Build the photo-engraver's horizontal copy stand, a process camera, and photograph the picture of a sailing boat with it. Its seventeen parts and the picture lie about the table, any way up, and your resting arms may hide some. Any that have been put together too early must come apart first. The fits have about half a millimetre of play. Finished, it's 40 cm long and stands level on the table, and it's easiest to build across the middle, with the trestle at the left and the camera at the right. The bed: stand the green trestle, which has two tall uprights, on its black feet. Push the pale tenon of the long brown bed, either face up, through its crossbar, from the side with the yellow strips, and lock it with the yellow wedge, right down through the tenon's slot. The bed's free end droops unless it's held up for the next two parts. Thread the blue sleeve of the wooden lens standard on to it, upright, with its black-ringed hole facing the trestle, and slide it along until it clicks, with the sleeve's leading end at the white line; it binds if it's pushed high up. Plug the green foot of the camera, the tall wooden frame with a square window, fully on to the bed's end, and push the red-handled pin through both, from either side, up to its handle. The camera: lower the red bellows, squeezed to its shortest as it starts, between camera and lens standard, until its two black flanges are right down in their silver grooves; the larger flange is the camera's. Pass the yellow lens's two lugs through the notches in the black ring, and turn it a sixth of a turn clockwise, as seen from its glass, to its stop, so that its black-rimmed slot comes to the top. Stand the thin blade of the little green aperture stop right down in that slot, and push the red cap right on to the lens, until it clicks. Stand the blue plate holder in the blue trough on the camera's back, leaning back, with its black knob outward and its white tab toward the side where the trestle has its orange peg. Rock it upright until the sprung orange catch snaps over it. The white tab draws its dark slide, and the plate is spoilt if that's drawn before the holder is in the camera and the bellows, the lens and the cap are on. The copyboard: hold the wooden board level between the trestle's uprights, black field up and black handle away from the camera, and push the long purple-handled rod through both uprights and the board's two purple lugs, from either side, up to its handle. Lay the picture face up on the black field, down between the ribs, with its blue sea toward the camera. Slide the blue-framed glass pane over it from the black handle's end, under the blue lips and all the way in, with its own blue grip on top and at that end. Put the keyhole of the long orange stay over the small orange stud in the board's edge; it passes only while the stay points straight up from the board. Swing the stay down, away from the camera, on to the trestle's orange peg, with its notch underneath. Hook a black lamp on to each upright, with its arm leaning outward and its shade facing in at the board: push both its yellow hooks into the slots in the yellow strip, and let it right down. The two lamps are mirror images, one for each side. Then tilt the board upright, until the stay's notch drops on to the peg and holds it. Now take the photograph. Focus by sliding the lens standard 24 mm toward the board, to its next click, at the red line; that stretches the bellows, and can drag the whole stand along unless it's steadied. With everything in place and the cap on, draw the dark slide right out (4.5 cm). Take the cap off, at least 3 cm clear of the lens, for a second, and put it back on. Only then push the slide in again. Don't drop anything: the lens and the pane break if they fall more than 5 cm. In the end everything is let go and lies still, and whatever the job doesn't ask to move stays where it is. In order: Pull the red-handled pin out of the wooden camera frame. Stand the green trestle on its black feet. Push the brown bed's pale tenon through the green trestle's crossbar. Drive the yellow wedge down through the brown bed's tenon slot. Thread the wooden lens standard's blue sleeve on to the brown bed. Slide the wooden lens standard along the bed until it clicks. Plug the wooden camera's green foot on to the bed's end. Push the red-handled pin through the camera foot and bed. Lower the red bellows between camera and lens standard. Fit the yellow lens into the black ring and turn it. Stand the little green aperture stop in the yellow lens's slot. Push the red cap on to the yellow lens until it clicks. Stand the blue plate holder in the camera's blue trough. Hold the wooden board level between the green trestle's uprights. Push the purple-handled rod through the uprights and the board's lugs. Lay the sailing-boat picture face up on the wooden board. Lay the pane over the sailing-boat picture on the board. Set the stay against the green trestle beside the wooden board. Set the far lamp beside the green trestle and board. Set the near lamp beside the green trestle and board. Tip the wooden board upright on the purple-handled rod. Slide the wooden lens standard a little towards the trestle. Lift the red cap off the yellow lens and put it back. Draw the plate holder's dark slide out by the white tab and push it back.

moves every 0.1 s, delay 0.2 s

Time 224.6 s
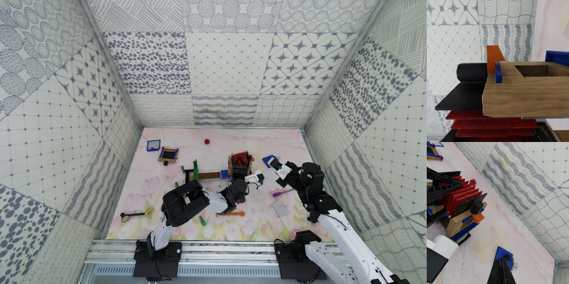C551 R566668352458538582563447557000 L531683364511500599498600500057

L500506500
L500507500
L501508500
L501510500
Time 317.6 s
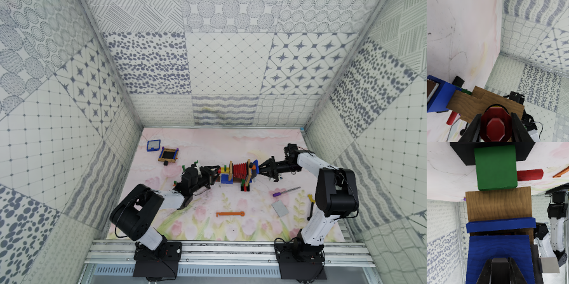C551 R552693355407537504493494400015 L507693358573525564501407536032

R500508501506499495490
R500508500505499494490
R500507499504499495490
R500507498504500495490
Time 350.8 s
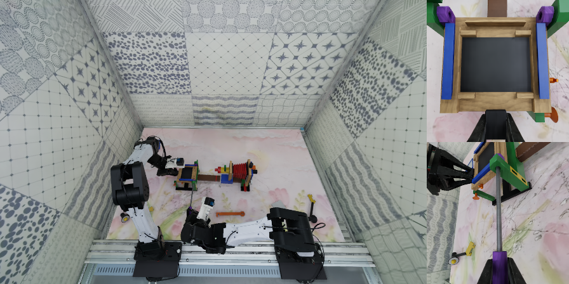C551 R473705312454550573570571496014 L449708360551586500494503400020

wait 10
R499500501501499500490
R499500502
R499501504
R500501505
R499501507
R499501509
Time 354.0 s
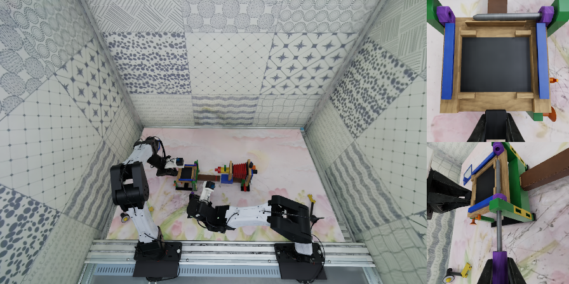C551 R474705330452552571572569498014 L449709360551586499496502400020

R498501511501503503490
R498501510501503503490
R498501509501503503490
R498501509501503503490
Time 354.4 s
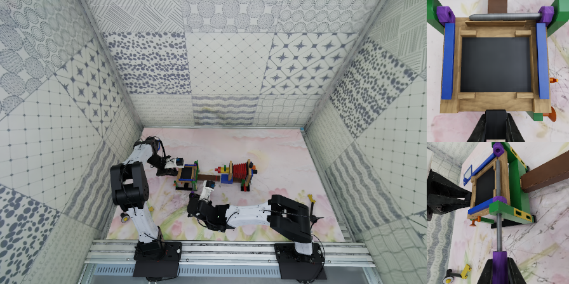C551 R474705331452551571572569498014 L449708360551586499496502400020

R499501508501503502490
R499501506501503502490
R499500502
R499500498
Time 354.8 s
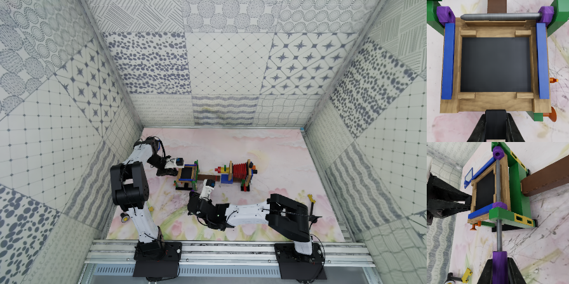C551 R474705334452550573570571497014 L449708360552586499494503400020

R500500497
R501500497
R501500498
R501500498
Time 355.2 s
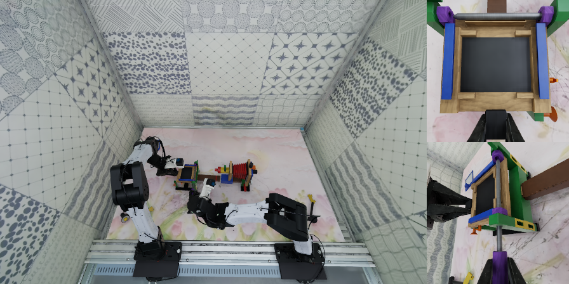C551 R474705334453549573569572497014 L449708360552586499494503400020

R501501498
R501501498
R501501499
hold
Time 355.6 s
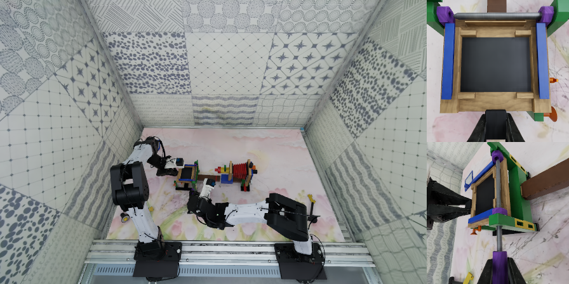C551 R474705334453549573570572496014 L449708360552585499494503400020

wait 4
R501501501
R500501502
R500501503
R500501505
R500501506
R500501506
R499500506
R499501507
R499500508
R499500508
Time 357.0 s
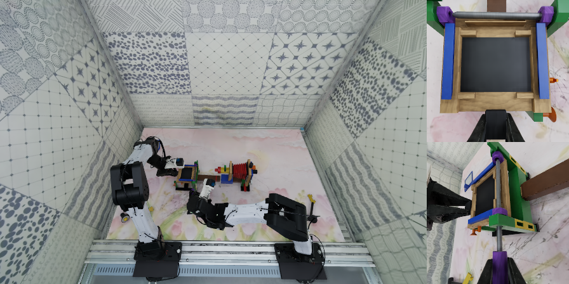C551 R474705334454549574570571496014 L449709360552586499495502400020

R499501508
R499501509
R499500510
R500500511
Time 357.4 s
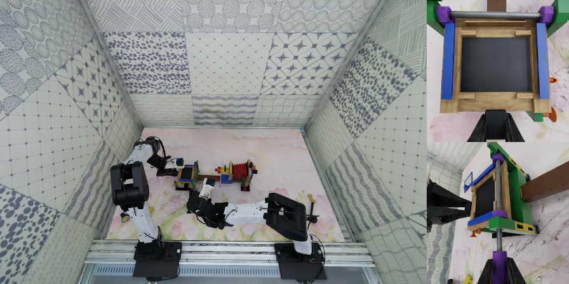C551 R474705335454549574570571496014 L449709360552586499495502400020

R499500510
R499500509
R499500509
R499500509
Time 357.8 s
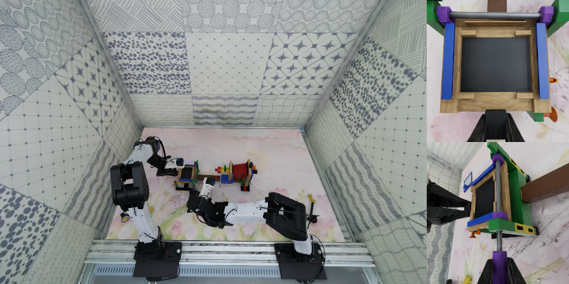C551 R474705335454550574571571497014 L449709360552586499495502400020

R499500509
R499500508
R499500506
R499500506
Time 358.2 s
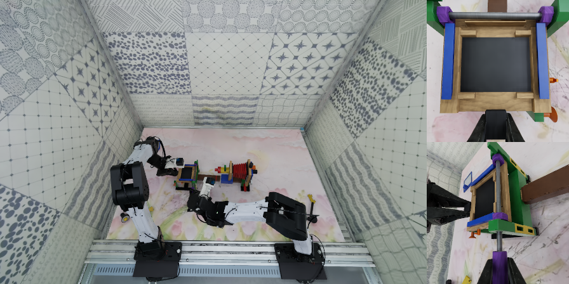C551 R474705336454550574571570497014 L449709360552586500495503400020

R499500506
R499500506
R499500506
R499500505
R499500505
R499500506
R499500505
R499500506
R499500506
R499500505
R500499505
R500499505
R500499505
R501499506
R501499506
R501500506
R501500507
R501500507
R501500508
R500500508
R501499508
R501499507
R501499507
R501500507
R500500507
R500500507
R501500507
R501499506
R502499506
R503498506
R504498505 L501500499
R504498506
R504498506
R504498507
R504498508
R504498509
R504498509
R504498509
R504498509
R504498506
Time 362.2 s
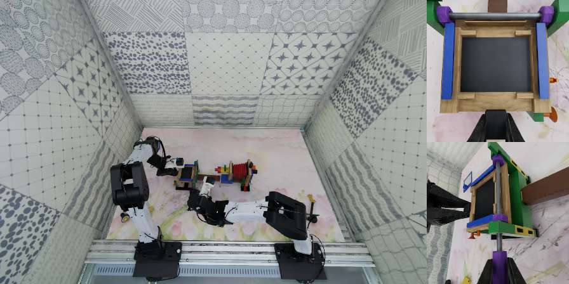C551 R474705337453550573571570497014 L449709360552586499495502400020

R503499501
R503499498 L500500502
R503499498 L500501502
R503499498 L500500502
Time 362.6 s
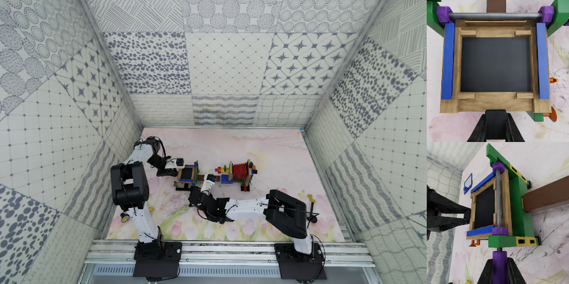C551 R475705339453550573570571497014 L449709360552586498495501400020

R503499498 L500500502
R503499498 L500500502
R503500498 L500500502
R502499498 L500500502
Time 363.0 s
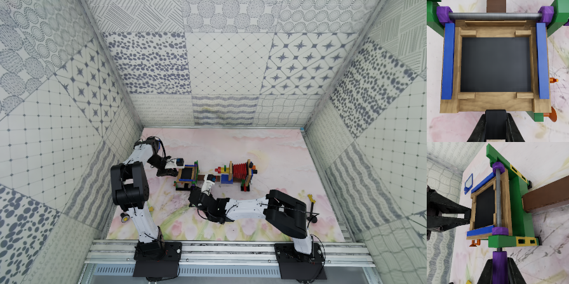C551 R475705339452549573569572497014 L449709360552586498495501400020

R502499499 L499500502
R502500499 L499500502
R503500499 L500500502
R503500499 L499500502
R503500500 L499500502
R502500501 L499500503
R502500501 L499500503
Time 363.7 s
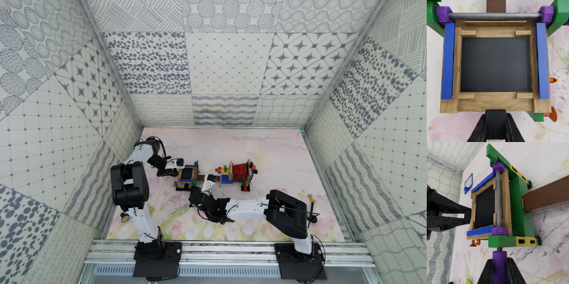C551 R475705339452549573570572497014 L450709359552586498494501400020

L499500503
L499500503
L500500503
L500500503
L499500503
L499500503
L499500503
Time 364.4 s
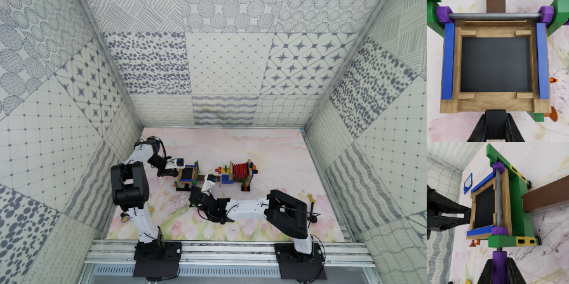C551 R475705339453550573570571497014 L450709359552586498494501400020

R500500502 L499500503
R500500502 L499500502
R499501503 L499500502
R499501503 L499500502
R499501504 L499500502
R499501505 L499500502
R499500505 L499500502
R499501506 L499500502
R499501506 L499500502
R499500507 L499500502
R499501507 L499500502
R499500507 L499500502
R499501507 L500500502
R499501507
R499500506
R499500506
R499500506
R499500506
R498500503
R498500500
R497499498
R497500498
R496500498500500501490
R497500498
R497499498
R497500498
R497500498
R497500498
R497500499
R498500500
R498500500
R498500500
R498500501
R498500501
R498500501
R498500501
R498500500
R498500501
R498501502
R498501503
R498501504
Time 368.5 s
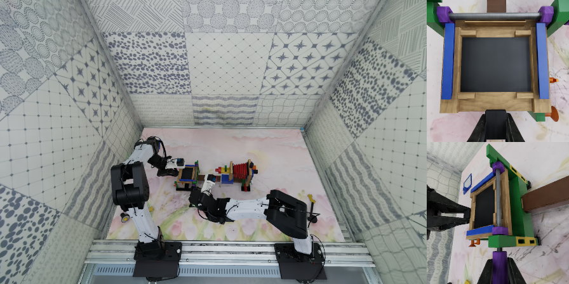C551 R475705339453550573570571497014 L450709360552586499494502400020

R498501503
R498501503
R498501504
R498501504
R498501504
R498501504
R499501504
R499501504
R499501503
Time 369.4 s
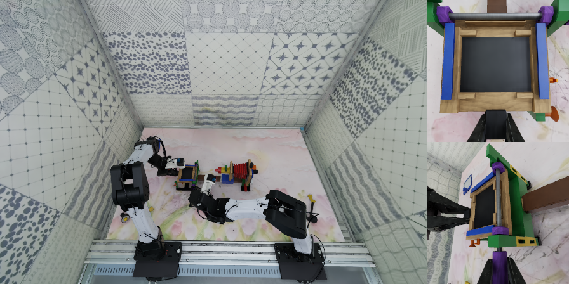C551 R475705340454550573571571497014 L450709360552586499494503400020

R498501503
R499501502 L500500498
R499500502 L500500498
R499501501 L500500497
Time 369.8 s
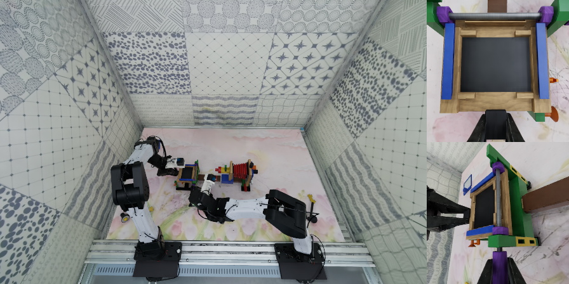C551 R475705340453550573571571497014 L450708361551586500495503400020

L500500497
L500500497
L500500497
L500500497
L500501497
L500500497
L500500497
L501500497
L500500497
L500501497
L501501497
L501500498
L501500498
L501500497
L501500498
L501500498
L501500498499500500514
L501500498
L500500498
R499501496 L500500500500499500490
R499501495 L500500501500499500490
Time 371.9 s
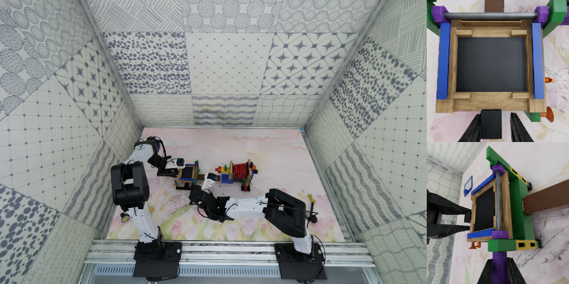C551 R475705342453549574569572496014 L450709360552586498494502400032

R499501495 L500500500499499500494
R499501495 L500500497
R499501495 L500500497
R499501495 L500500497
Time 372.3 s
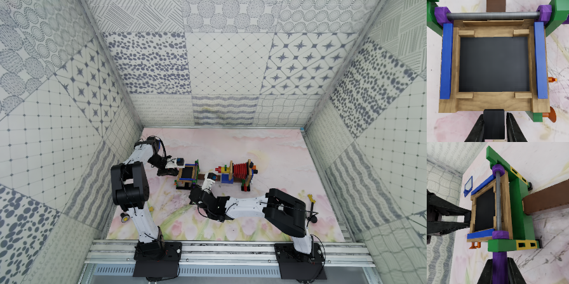C551 R475705342453549573569572496014 L450709361552586500494503400023

R500501496 L500500497
R500501497 L500500497
R501501498 L500500497
R501501499 L500500497
L500500498
R501501501
R501501502
R501501502
R501501501
R500501501
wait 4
R500500500 L500500500
R501500499 L500500501
R501499499
R501499498 L500501502
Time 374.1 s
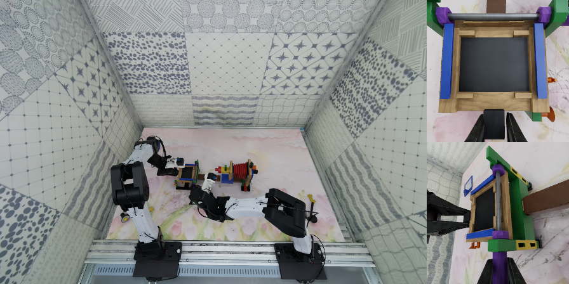C551 R475705342453549573570572497014 L450708360552586499495502400023

R501499498 L501502502
R501499498 L501502502
R501499498 L500502502
R501499498 L500502502
